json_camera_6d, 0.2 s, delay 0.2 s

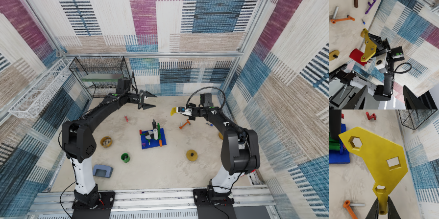R 104 17 796, -73 2 69, 9 -99 12, 11. L -57 -46 709, 98 12 15, 17 -93 -32, 52. Camera 794, -1 -62 -78
{"right": {"position": [0.104, 0.017, 0.796], "rotation": [-0.683, -0.146, -0.716, 0.086, -0.989, 0.120], "gripper": 0.011}, "left": {"position": [-0.057, -0.046, 0.709], "rotation": [-0.101, -0.343, 0.934, 0.168, -0.931, -0.324], "gripper": 0.052}}

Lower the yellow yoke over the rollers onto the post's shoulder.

{"right": {"position": [0.061, -0.033, 0.757], "rotation": [-0.493, -0.066, -0.868, 0.209, -0.977, -0.045], "gripper": 0.000}, "left": {"position": [-0.052, -0.057, 0.700], "rotation": [-0.063, -0.402, 0.914, 0.141, -0.910, -0.390], "gripper": 0.053}}
